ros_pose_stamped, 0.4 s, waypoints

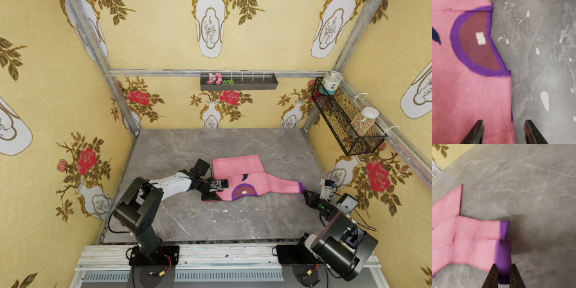R 250 -390 61, 83 24 -51, -6 -86 -51, 11. L 245 33 55, -3 -67 -74, -100 5 0, 40. Camera -122 50 877, 64 0 -77, -1 -100 0
right_pose: {position: {x: 0.2497, y: -0.3898, z: 0.0608}, orientation: {x: -0.855, y: 0.150, z: -0.445, w: 0.219}}
right_gripper: {position: 0.0114}
left_pose: {position: {x: 0.2454, y: 0.0329, z: 0.0546}, orientation: {x: 0.643, y: -0.677, z: 0.247, w: 0.259}}
left_gripper: {position: 0.0398}

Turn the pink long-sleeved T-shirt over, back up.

right_pose: {position: {x: 0.2499, y: -0.3901, z: 0.0609}, orientation: {x: -0.855, y: 0.150, z: -0.445, w: 0.219}}
right_gripper: {position: 0.0000}
left_pose: {position: {x: 0.2438, y: 0.0279, z: 0.0570}, orientation: {x: 0.638, y: -0.675, z: 0.253, w: 0.272}}
left_gripper: {position: 0.0400}
